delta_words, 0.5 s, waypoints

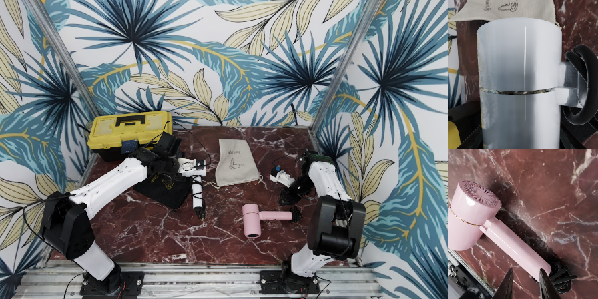R 247 789 374, -33 94 -5, 71 28 65, 24. L -147 730 481, 27 85 45, 5 45 -89, 65. Camera 886, 2 78 62, 100 -2 0

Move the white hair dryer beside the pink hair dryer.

R right 5 up 1 away 11 tipnear 8 cw 19 tipright 2 close 14 L left 12 up 20 near 54 tipaway 6 ccw 24 tipright 4 close 41
